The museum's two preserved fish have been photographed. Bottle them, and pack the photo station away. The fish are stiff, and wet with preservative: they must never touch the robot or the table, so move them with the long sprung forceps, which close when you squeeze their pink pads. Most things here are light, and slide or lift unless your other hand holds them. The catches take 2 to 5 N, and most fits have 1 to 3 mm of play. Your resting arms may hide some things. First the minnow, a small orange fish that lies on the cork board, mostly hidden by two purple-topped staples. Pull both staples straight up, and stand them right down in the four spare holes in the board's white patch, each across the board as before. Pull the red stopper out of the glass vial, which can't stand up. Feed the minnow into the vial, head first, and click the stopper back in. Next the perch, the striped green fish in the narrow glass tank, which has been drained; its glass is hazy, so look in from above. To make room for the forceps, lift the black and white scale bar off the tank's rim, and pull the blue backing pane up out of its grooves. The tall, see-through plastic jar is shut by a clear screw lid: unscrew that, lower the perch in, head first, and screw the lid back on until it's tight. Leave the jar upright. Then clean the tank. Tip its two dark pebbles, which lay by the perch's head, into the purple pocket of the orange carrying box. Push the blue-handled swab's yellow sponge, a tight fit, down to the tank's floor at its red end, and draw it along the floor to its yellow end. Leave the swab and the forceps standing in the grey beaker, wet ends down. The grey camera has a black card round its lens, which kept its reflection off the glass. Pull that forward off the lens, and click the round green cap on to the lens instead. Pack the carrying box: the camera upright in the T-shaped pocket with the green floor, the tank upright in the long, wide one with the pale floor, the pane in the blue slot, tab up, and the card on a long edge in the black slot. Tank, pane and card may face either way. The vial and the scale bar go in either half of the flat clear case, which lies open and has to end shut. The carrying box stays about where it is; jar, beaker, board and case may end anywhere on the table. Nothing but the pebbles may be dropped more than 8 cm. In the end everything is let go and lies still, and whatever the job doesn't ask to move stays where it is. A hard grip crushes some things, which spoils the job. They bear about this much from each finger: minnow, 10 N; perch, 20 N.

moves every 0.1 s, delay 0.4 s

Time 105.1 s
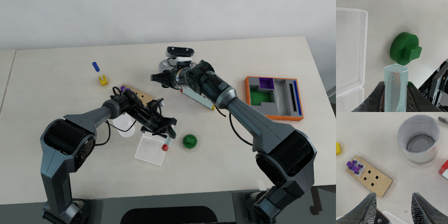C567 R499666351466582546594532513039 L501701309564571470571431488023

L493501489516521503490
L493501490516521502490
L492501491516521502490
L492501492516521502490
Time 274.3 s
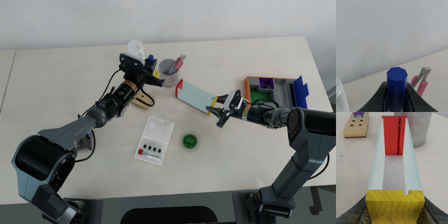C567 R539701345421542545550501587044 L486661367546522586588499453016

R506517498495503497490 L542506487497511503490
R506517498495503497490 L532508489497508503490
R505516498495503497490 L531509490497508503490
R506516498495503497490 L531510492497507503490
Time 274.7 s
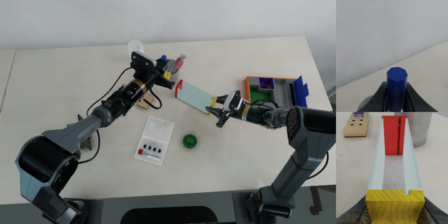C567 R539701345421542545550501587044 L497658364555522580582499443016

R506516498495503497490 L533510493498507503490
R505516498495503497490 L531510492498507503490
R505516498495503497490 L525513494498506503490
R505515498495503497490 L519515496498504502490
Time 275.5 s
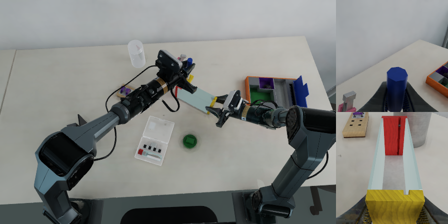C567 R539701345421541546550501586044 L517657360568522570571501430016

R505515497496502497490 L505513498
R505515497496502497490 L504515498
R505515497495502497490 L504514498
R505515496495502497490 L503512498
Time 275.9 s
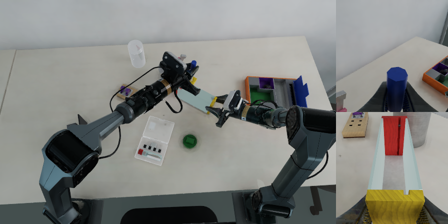C567 R539701345421541546551501586044 L520660360570524568570501428016

R505514496495502497490 L502510498
R505515496495502497490 L502510498
R505515496495502497490 L502509498
R504513497496501497490 L501509498
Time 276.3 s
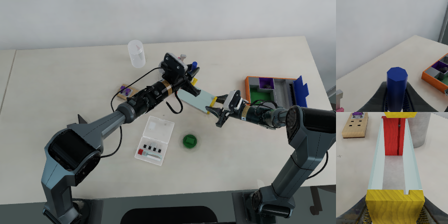C567 R539701346421541546551501586044 L521662360570524567569501428016

R504513496496501497490 L501508498
R504513496496501497490 L501506499
R504514496496501497490 L500504499
R504514496495501497490
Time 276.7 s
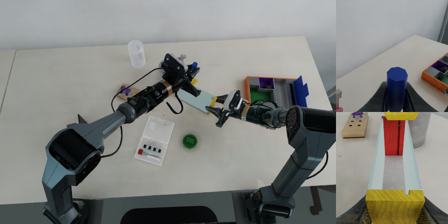C567 R539701346421541546551501586044 L521663360570524567569501427016

R504513496496501497490
R504513496496501497490
R503513496496501497490
R504513496495501497490 L498500498500498500490
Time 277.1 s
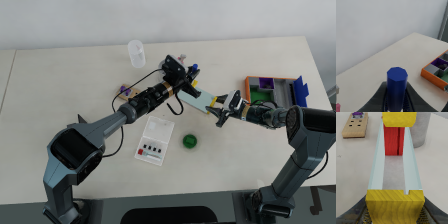C567 R539701346421541546551501586044 L522664360570525566569500427016

R504514496495501497490 L496501497499496500490
R504513496496501497490 L495501496498495500490
R504513496496501497490 L496500498499497499490
R503513496496501497490 L497501500
R503513496496501497490 L498501500
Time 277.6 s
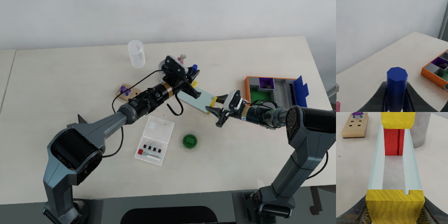C567 R539701346421541546551501586044 L521665359570526567569500428016

R504513496496501497490 L498502501
R504513496496501497490 L498505502
R504513496496501497490 L498505502
R504513496496501497490 L497505503
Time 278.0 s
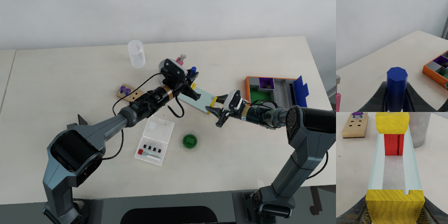C567 R539701346421541546551501586044 L521667358568526569572499430016

R504513496496501497490 L496505505
R504513496496501497490 L496505505
R504513496496501497490 L496505506
R504513496496501497490 L496504506
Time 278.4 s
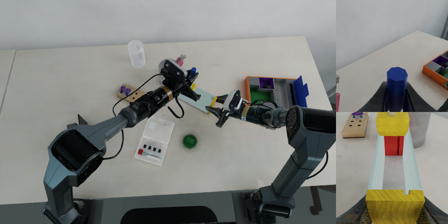C567 R539701346421541546551501586044 L521667358568525569571499430016

R504513496495501497490 L496503506
R504513496495501497490 L496505506
R504513496496501497490 L495507505
R504513496496501497490 L496507505
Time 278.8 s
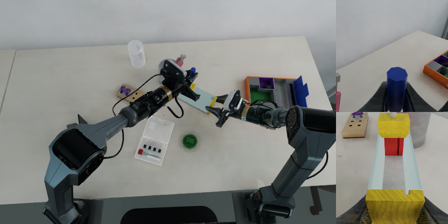C567 R539701346421541546551501586044 L520668359568525569571499430016

R503513496496501497490 L495509505
R503513496496501497490 L494512505
R504513496496501497490 L493513505
R504513495496500497490 L493516505499499503490
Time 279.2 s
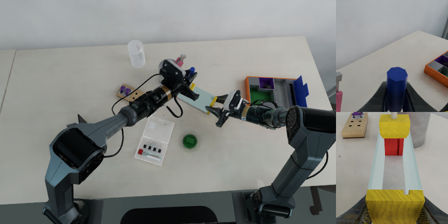C567 R539701346421541546551501586044 L520669360568525569571498430016

R503513495496500497490 L492518505498499504490
R503513495496500496490 L491519505498499504490
R503514495496500496490 L491521505498499504490
R503514495496500496490 L490523505497499504490
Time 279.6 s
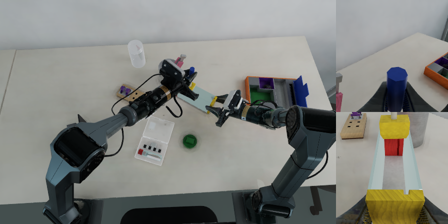C567 R539701346421541547552502586044 L520669360569523569571498430016

R504513495496500497490 L490522505497499505490
R504513495496500497490 L490521504497499505490
R504513495496500497490 L490521504497499505490
R503513495496500497490 L490522504497499504490
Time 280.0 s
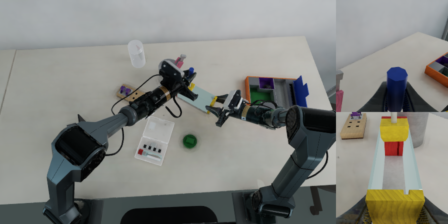C567 R539701346421541547552502586044 L519671360569523569571498430016

R503514495496500497490 L489524505497499504490
R503514495496501496490 L490524504497499505490
R503514495496501496490 L490524504497499505490
R504514495495501497490 L491523503497499505490
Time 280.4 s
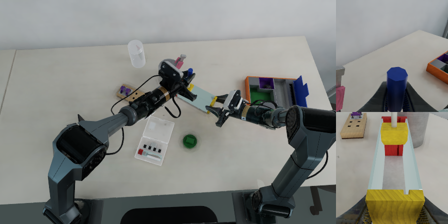C567 R539701346421541547551501586044 L518673361569524569571498430016

R504513495495501497490 L490525503497499505490
R504513495495501497490 L491525503497499505490
R503513495496500497490 L491525503497499505490
R503513495496500497490 L491526502497499505490
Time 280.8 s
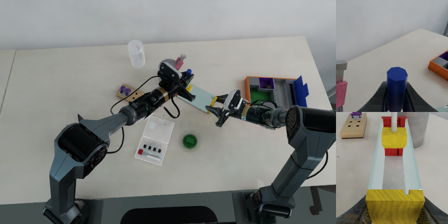C567 R539701346421541547551501586044 L518675362568524569571498430016

R503512495496501497490 L491525502497499505490
R503512495496500497490 L491525502497499505490
R503513495496500497490 L490526502496499505490
R504513495496501497490 L490526502496498505490
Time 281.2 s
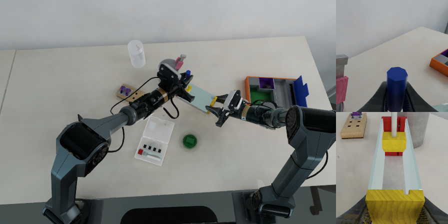C567 R539701346421541547551501586044 L517677362568524569571498430016

R503512495496500497490 L490527502496498505490
R503512495496500497490 L490528502496499505490
R503513495496500497490 L490528502496499505490
R503513495496500497490 L490528501496499505490
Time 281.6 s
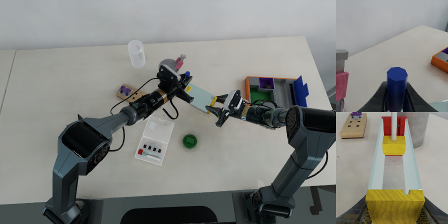C567 R539701346421541547551501586044 L517679362568524569571498430016

R503512495496500497490 L491527501496499505490
R503512495496500497490 L491527501496499505490
R503513495496500497490 L490528501496499506490
R503512495496500497490 L490528501496499506490
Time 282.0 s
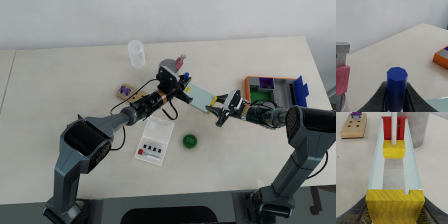C567 R539701346421541547551501586044 L516682363568525569572498430017

R503512495496500497490 L490528500495499506490
R503512495496500497490 L489529500495498506490
R503512495496500497490 L489530500495498506490
R503512495496501497490 L489531500495498507490
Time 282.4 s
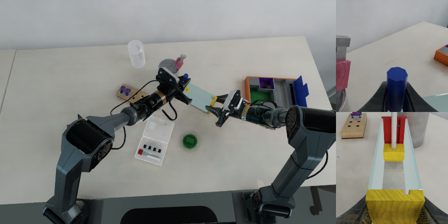C567 R539701346421541547551501586044 L515684363568525569571498430016

R503512495496501497490 L489528500495499506490
R503512495496500497490 L490525500495499506490
R503513495496500497490 L490524499494499506490
R503513495496500497490 L490524499495499506490
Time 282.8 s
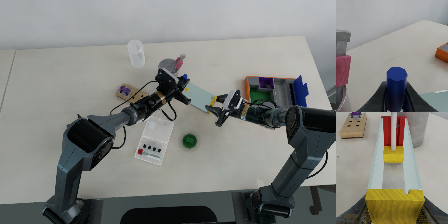C567 R539701346421541547551501586044 L515686363568525569572499430017

R503512495496500497490 L490524499495499505490
R503512495496500497490 L491522499495499505490
R503512495496500497490 L491521499495499505490
R503513495496500497490 L492519499496499505490
R503513495496500497490 L492519499496499505490
R503512495496500497490 L499513496497500503490
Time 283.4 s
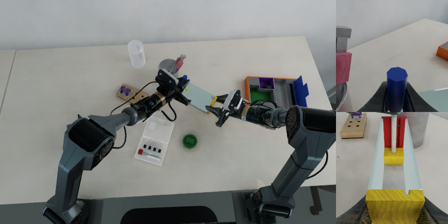C567 R539701346421541547551501586044 L515687363568526569572499430016

R503512495496500497490 L506507493497501500490
R503512495496500497490 L511503491498502499490
R503512495496500497490 L515500489499503498490
R503512495496501497490 L517501487
R503513495496501497490 L521501485
R503513495496500497490 L525501482
R503513495496500497490 L528500480498502498490
R503512495496501497490 L530499479498502498490
R503512495496500497490 L531499478497503497490
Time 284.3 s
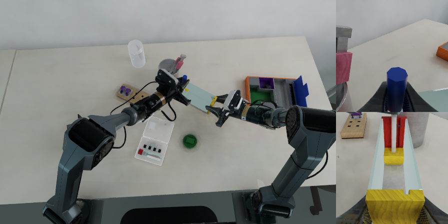C567 R539701346421541547551501586044 L515687363568525569572499430016

R503513495496500497490 L531499478497503497490
R503513495495501497490 L531499478497503497490
R503512495496500497490 L531499477497503497490
R503513495496500497490 L531499477497503497490
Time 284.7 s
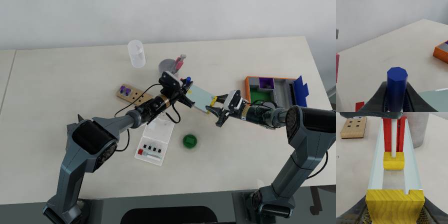C567 R539701346421541547551501586044 L519687361567525570572499431016

R504512495496501497490 L531499477498503498490
R503512495496500497490 L531499477498503498490
R503513495496500497490 L531499476497503498490
R503513495496500497490 L530499476497503497490
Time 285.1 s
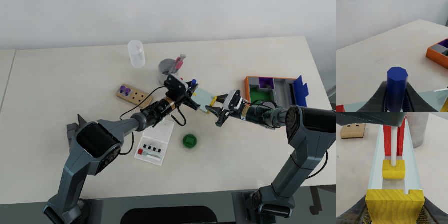C567 R539701346421541547551501586044 L524687358567525569572498431016

R503512495496500497490 L530499477497503497490
R503512495496500497490 L530499476497503497490
R503513495496500497490 L531499476497503497490
R503513495496500497490 L531499475497503497490
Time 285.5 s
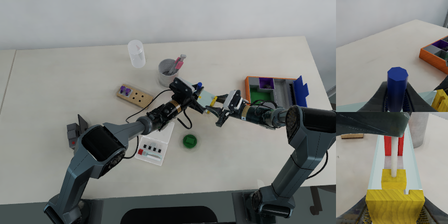C567 R539701346421541547551501586044 L529687355568525569572498430016

R503512495496500497490 L526499478497503498490
R503512495496500497490 L524500479497502498490
R503512495496500497490 L524499479497502498490
R503513495496500497490 L525499478497503497490
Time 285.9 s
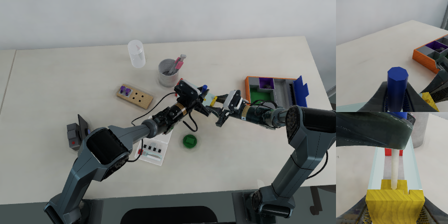C567 R539701346421541547551501586044 L533687352568525569572497430016

R503513495496500497490 L523500479497503497490
R503512495496500497490 L522500480497503498490
R503512495496500497490 L522499479497503498490
R503513495496500497490 L523499479497503498490
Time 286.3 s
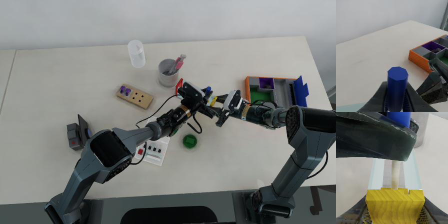C567 R539701346421541547551501586044 L536687351567525570572497431016

R503513495496500497490 L523500479497503497490
R503512495496500497490 L521500480497503497490
R503512495496500497490 L520499481497504497490
R503513495496500497490 L520499481497504497490
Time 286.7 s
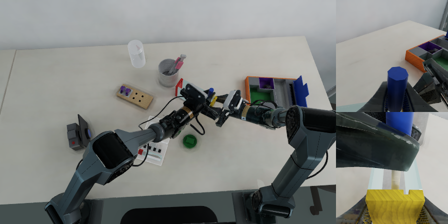C567 R539701346421541547551501586044 L539687349567525570572497431016

R503512495496500497490 L520499481496504497490
R503512495496500497490 L520499481496504497490
R503512495496500497490 L519499481497504497490
R503512495496500497490 L519499481497504497490
